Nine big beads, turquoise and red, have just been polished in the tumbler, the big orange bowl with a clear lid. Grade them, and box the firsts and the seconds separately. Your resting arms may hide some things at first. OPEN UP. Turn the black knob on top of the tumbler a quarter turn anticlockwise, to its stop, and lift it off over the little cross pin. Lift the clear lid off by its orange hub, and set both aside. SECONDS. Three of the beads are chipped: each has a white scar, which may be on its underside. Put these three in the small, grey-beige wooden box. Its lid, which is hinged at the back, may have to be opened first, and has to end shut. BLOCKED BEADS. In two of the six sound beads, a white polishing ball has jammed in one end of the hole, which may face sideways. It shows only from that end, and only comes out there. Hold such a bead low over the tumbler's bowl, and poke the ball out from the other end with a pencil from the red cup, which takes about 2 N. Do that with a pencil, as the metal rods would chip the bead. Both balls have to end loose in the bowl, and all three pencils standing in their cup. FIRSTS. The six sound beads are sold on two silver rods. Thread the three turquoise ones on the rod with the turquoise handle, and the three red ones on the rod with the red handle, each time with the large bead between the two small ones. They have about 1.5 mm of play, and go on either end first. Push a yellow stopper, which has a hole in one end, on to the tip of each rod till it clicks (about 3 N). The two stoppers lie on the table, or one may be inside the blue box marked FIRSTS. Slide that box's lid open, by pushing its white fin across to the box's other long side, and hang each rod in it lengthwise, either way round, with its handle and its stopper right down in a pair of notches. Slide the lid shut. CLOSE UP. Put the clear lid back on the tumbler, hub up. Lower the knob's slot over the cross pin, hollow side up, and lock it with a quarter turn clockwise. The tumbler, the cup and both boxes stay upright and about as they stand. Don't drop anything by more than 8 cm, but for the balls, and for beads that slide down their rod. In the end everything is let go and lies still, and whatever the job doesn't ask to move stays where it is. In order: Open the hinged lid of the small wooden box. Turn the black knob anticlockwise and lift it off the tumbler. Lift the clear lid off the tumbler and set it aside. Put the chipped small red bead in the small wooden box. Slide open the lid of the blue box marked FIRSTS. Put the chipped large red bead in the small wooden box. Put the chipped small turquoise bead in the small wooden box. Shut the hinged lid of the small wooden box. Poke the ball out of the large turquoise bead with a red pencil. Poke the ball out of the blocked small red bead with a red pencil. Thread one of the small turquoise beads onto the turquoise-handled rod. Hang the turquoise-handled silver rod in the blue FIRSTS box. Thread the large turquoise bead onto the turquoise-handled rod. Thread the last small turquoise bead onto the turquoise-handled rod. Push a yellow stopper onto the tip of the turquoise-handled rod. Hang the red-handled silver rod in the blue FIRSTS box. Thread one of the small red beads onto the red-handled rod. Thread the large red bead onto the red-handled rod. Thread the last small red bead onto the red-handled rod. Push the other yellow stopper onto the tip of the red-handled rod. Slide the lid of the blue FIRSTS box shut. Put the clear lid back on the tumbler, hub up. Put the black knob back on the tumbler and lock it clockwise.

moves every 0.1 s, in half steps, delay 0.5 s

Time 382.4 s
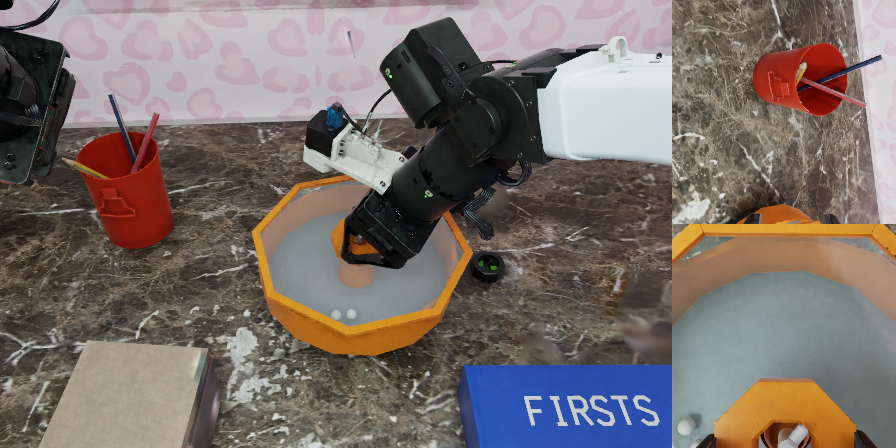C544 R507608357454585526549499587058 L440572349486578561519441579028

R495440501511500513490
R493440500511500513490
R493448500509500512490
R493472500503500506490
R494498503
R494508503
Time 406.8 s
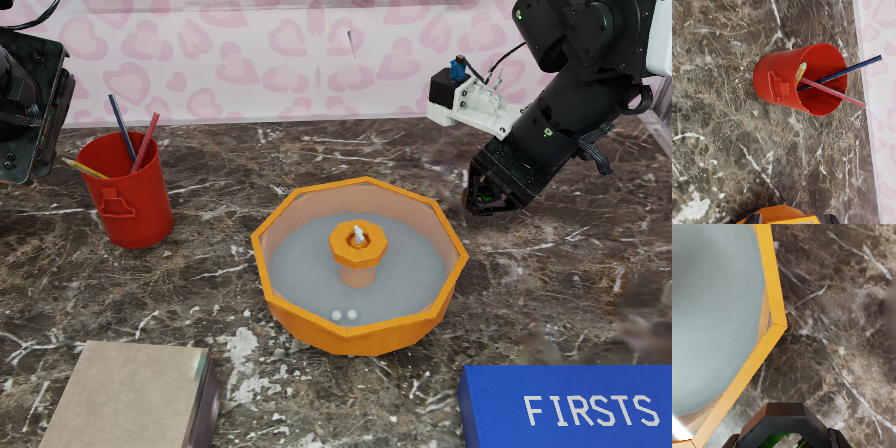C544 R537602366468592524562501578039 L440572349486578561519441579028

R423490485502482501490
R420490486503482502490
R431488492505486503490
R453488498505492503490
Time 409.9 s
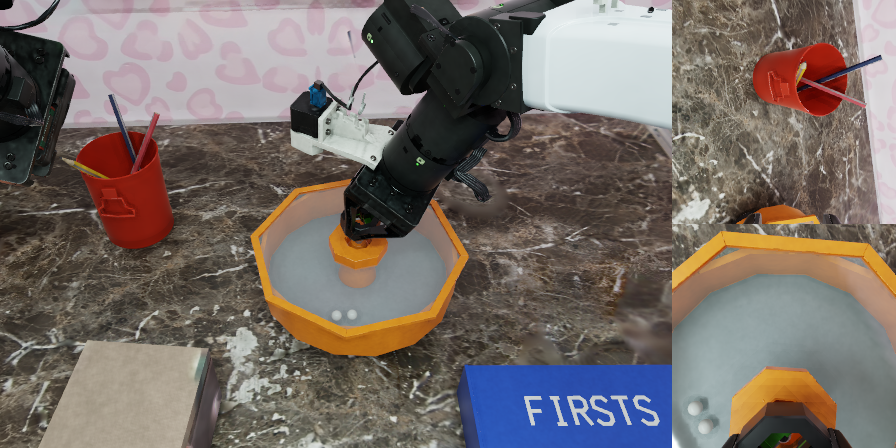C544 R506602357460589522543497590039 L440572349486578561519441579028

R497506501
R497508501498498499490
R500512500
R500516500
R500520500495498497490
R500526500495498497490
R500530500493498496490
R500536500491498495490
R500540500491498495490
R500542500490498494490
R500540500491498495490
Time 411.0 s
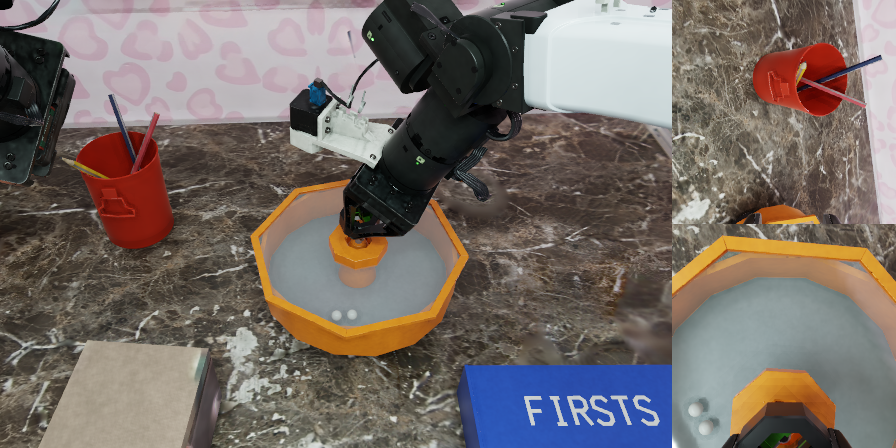C544 R506602357460589522543497590039 L440572349486578561519441579028

R500536500491498495490
R500532500493498496490
R500532500493498496490
R500532500493498496490
R500528500493498496490
R500518500
R501506498
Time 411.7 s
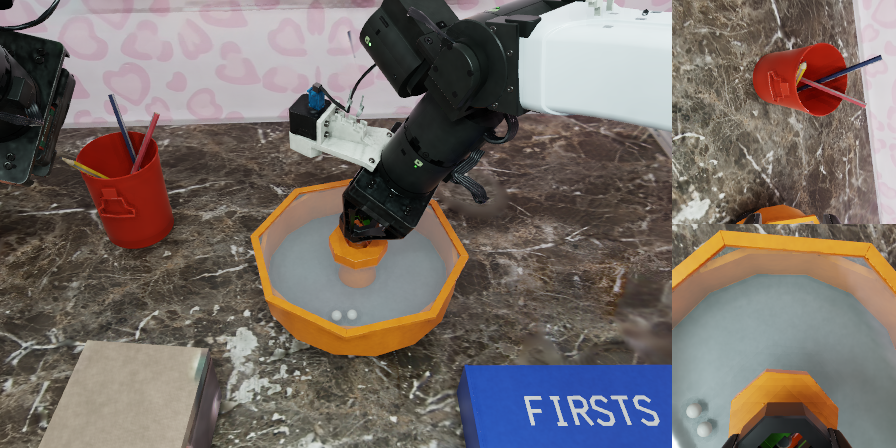C544 R506603357460589521543498590039 L440572349486578561519441579028

hold
hold
R502498504499524502490
R503498511499548502490
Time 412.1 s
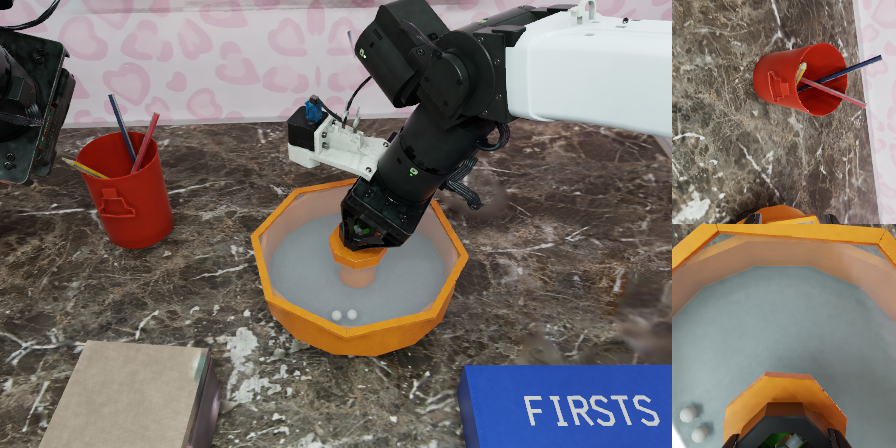C544 R506607357462591519543499590039 L440572349486578561519441579028

R509498512501570503490
R511498509502582501490
R512500507502588501490
R516500505502590501490
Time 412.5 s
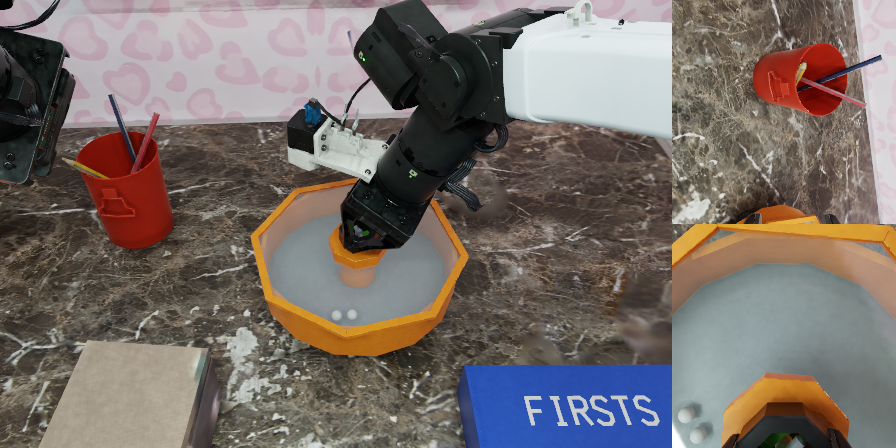C544 R506607357462591519543499590039 L440572349486578561519441579028

R517500503502590501490
R519500499502590501490
R518502497501590498490
R521502496499590497490
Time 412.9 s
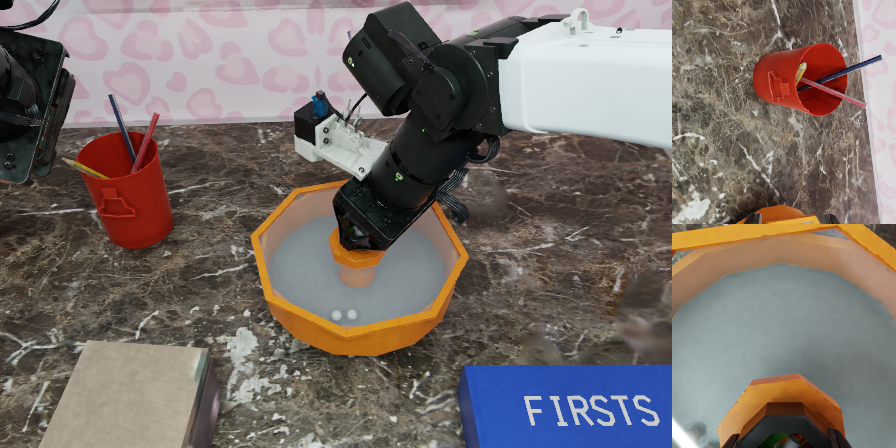C544 R506607358468591527565500576039 L440572349486578561519441579028

R523502497500590496490
R525502494499590495490
R523502493499586495490
R524502491500582493490
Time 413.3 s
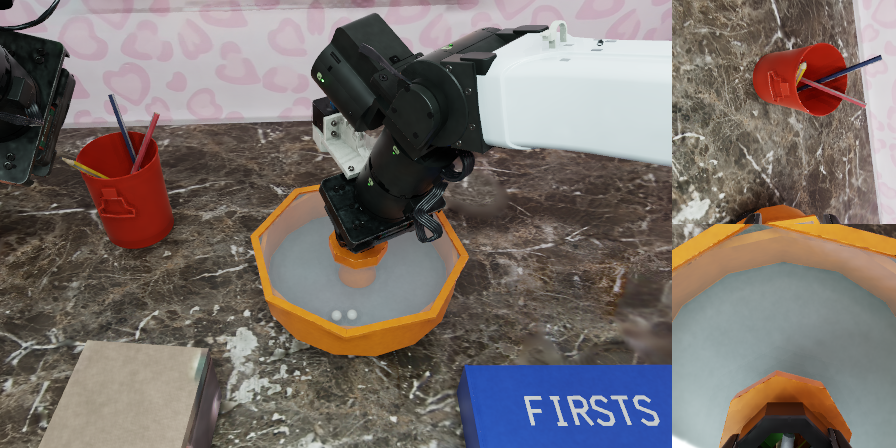C544 R506607357480591537589501546039 L440572349486578561519441579028

R522502490500574493490
R520502489500568493490
R513500494501556494490
R504500498502546497490
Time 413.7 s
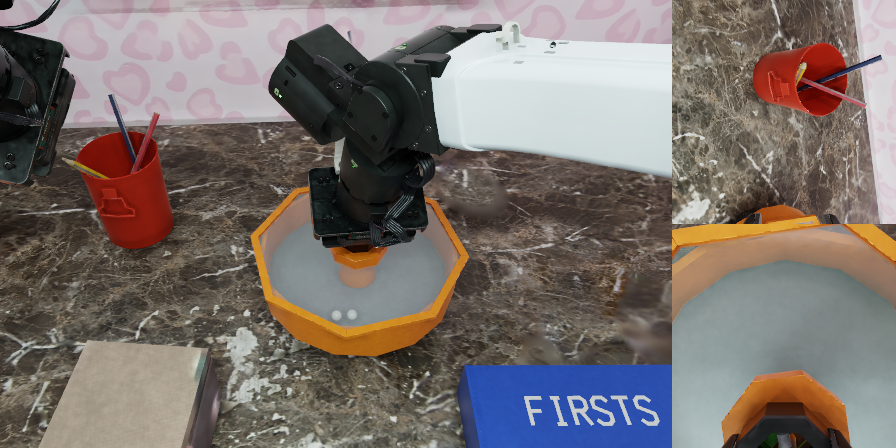C544 R506607357496591541600501508039 L440572349486578561519441579028

R504500498503530495490
R504500498505520496490
R504500498505512496490
R503500499505508496490
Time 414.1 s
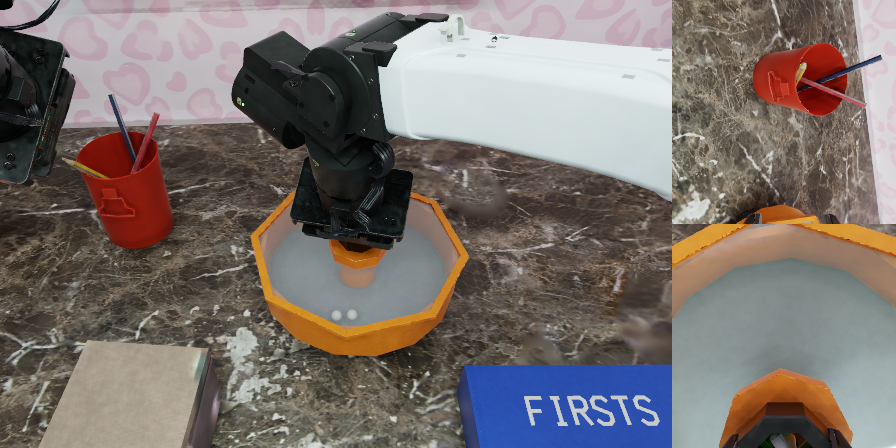C544 R506607357510591540597501475039 L440572349486578561519441579028

R502500501505504496490
R500500500503504495490
R502500501503502495490
hold
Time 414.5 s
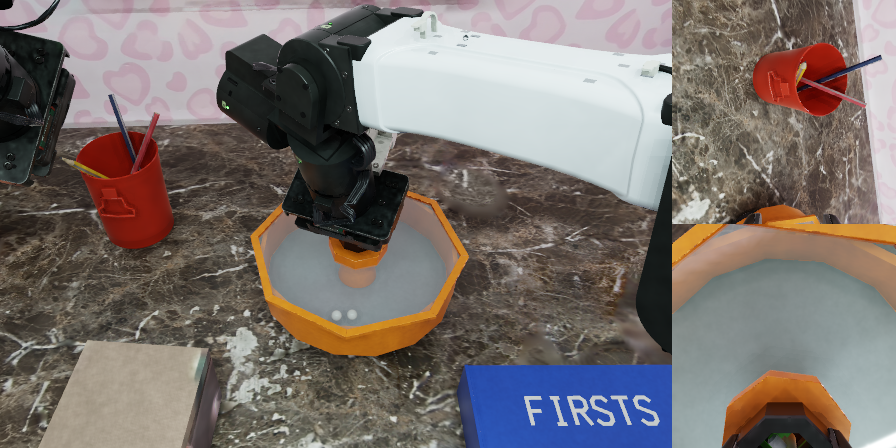C544 R506607357515591538592500462039 L440572349486578561519441579028

hold
hold
hold
R504500498499500497520
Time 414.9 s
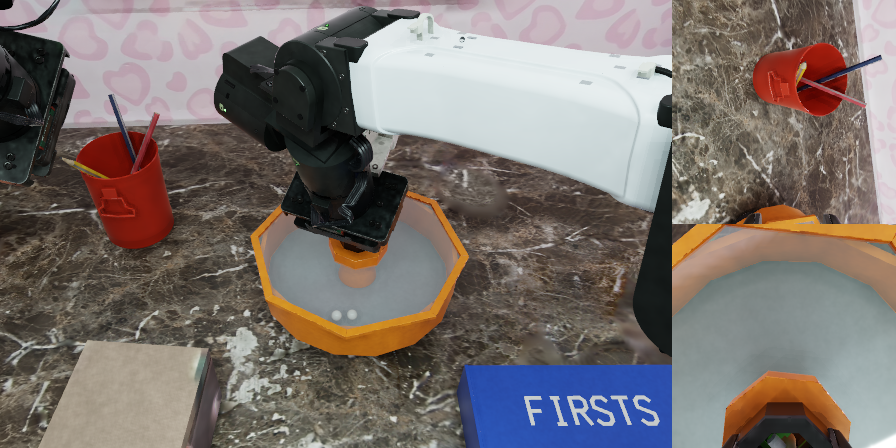C544 R506607357517591538592500460039 L440572349486578561519441579028

R507500495498500496520
R512480491496500495514
R518454490495500493500
R516430493498500496500
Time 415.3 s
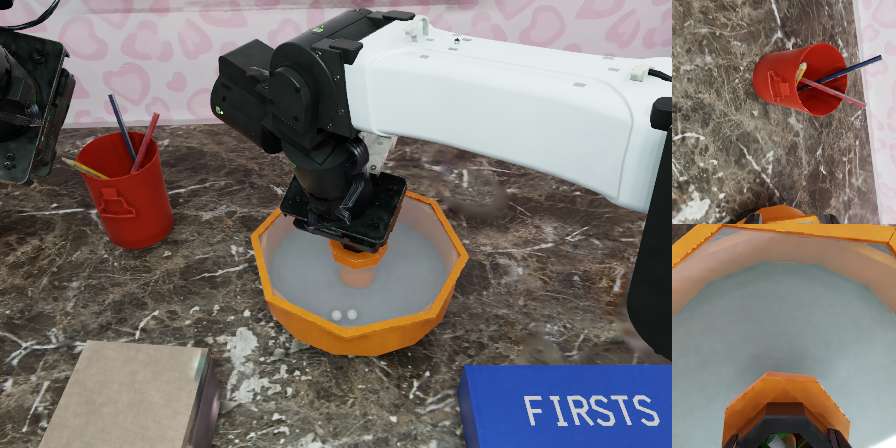C544 R506607357518591539591500459039 L440572349486578561519441579028

R517420494
R525412489499502497500
R533408487499502497500
R540414484
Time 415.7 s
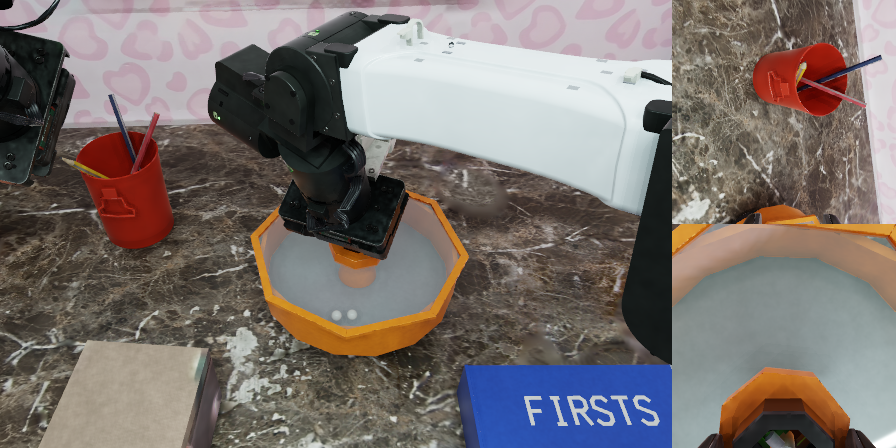C544 R506607357519591538592498460057 L440572349486578561519441579028

R544422480496502495500
R540454484495500493500
R537480485492500490500
R532482489493500491500
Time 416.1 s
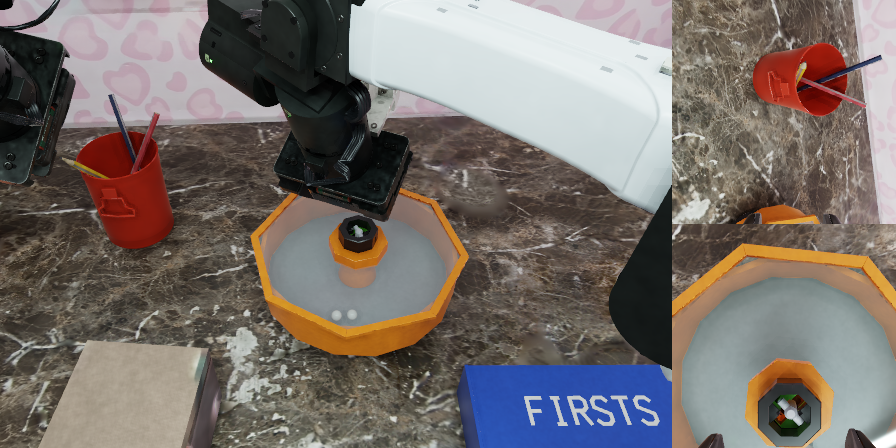C544 R505594357516590540592501460057 L440572349486578561519441579028

R528482491495500493500
R526482492496500495500
R524482491496500495500
R523482493496500495500
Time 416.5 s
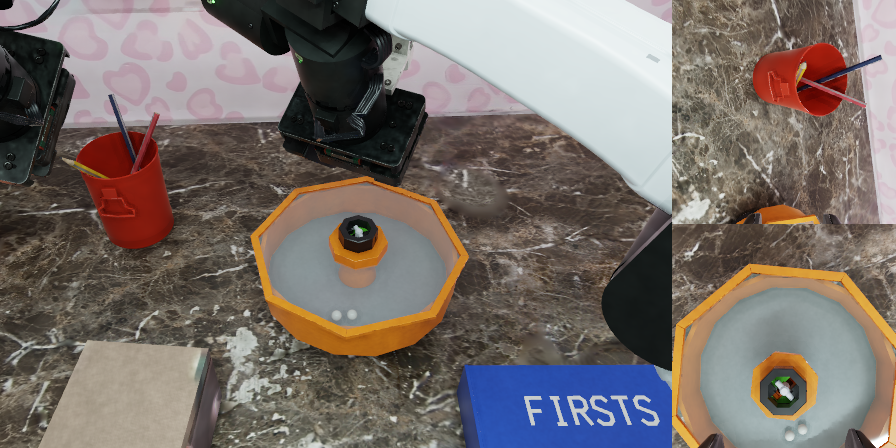C544 R507584356515590541591503460057 L440572349486578561519441579028

R521482492
R519482488
R517484487
R514488488496502495500
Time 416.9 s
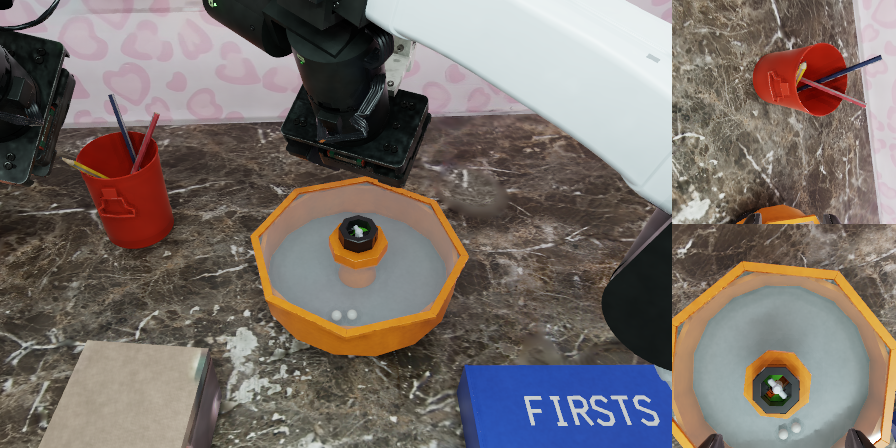C544 R508584356516590540592502460057 L440572349486578561519441579028

R512498488494502494500
R511504490493502491500
R511506490493502491500
R511506490493502491500
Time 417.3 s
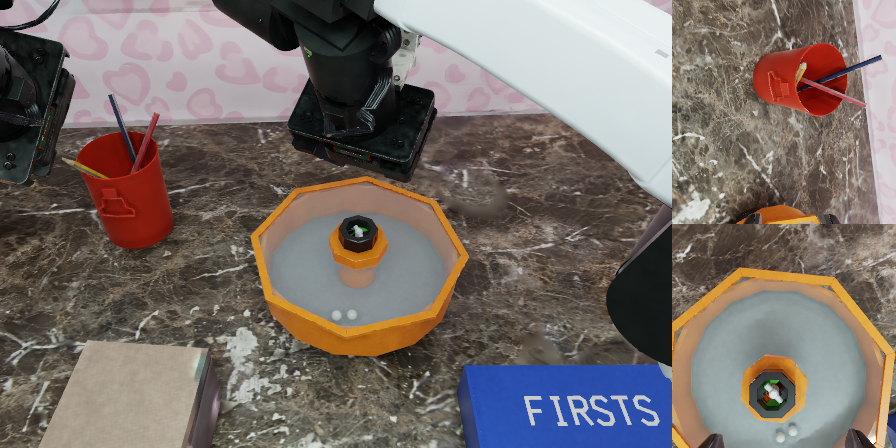C544 R509583356515590541592503460057 L440572349486578561519441579028

R511506490493502491500
R511506490493502491500
R511506490493502491500
R511506490493502491500
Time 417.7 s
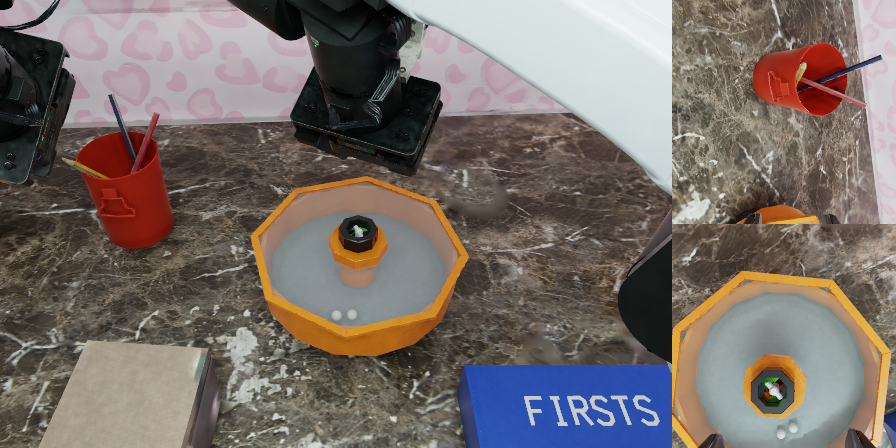C544 R509581356514590542592504460057 L440572349486578561519441579028

R511506490493502491500
R512506491493502491500
R512506491493502491500
R512506491493502491500
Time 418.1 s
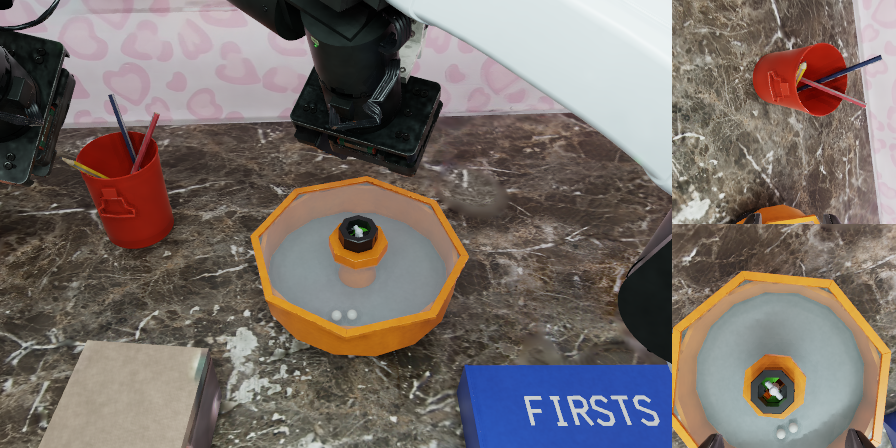C544 R509581356514590542592504460057 L440572349486578561519441579028

R512506491493500491500
R511506490493500491500
R511506490493500491500
R511506490493500491500
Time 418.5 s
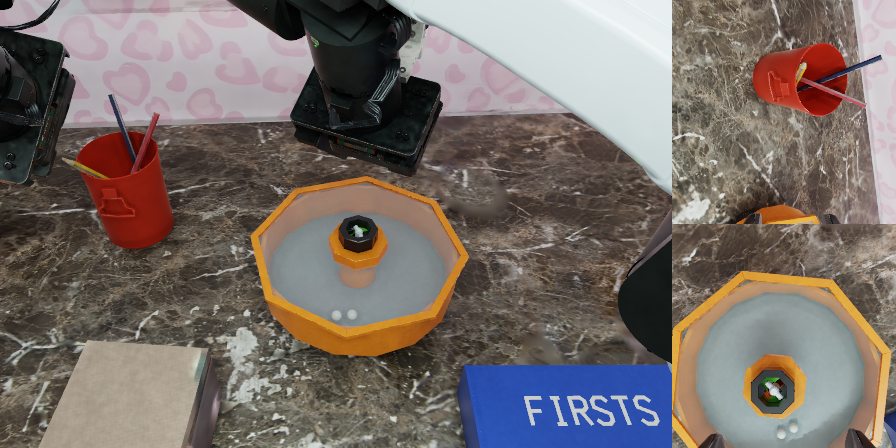C544 R509581356514590542592504460057 L440572349486578561519441579028

R512506491492500493500
R512506491492500493500
R511506490492500493500
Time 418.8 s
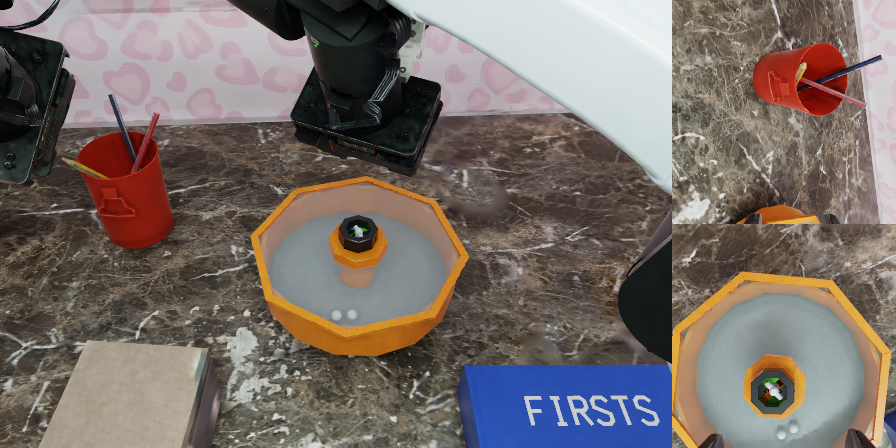C544 R509581356514590542591504460057 L440572349486578561519441579028

R509506489492500493500
R509506489492500493500
R511506490492500493500
R511506490492500493500
R511504490492500493500
done
